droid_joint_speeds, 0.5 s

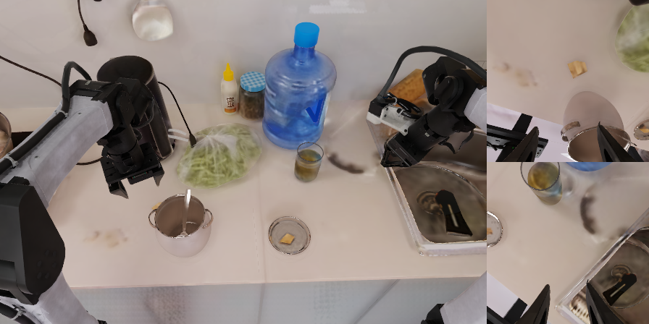R joints -4 96 88 -68 -13 -44, 355 -293 173, 25 22 -94, 67 -74 0, 37. L joints -11 98 88 -78 1 -36, 311 249 149, 4 -2 -100, 42 -91 3, 61. Camera -103 43 725, 64 -2 -77, -3 -100 0

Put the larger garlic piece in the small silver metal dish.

[0.00, 0.00, 0.00, 0.00, 0.00, 0.00, 0.60, -0.03, 0.22, -0.13, 0.32, -0.07, -0.41, 0.32]
